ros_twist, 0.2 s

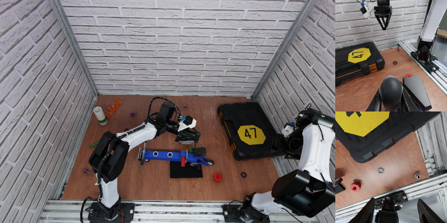R 202 -430 220, 2 -1 -100, -43 -90 0, 60. L 282 -78 216, -27 -94 -20, -96 29 -5, 25. Camera -115 66 891, 63 -1 -78, 1 -100 2

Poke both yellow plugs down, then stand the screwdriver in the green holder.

right_twist: {linear: {x: 0.000, y: 0.000, z: 0.000}, angular: {x: 0.00, y: 0.00, z: 0.00}}
right_gripper: {position: 0.060}
left_twist: {linear: {x: 0.000, y: -0.002, z: 0.005}, angular: {x: -0.02, y: -0.01, z: 0.01}}
left_gripper: {position: 0.000}
